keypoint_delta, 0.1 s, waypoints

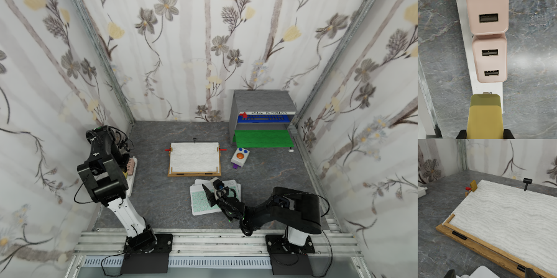R 12 747 333, -58 11 81, 81 0 58, 49. L -415 759 403, 0 99 -13, 100 1 2, 26. Camera 878, 1 78 63, 100 -2 0

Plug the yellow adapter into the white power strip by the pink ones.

R501501499496499497503500503 L505518501478500498531501497
